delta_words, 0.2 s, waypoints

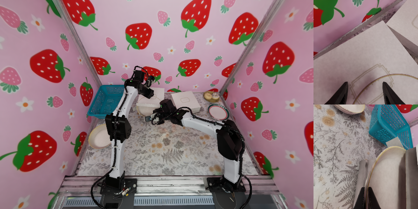R -43 650 425, -74 59 32, -15 -61 78, 7. L -55 596 604, 38 77 50, 79 1 -62, 54. Camera 798, 0 77 64, 100 0 0

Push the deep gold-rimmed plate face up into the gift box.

R right 10 down 21 near 11 tipnear 2 ccw 5 tipright 2 close 7 L right 2 up 3 near 1 ccw 2 open 1
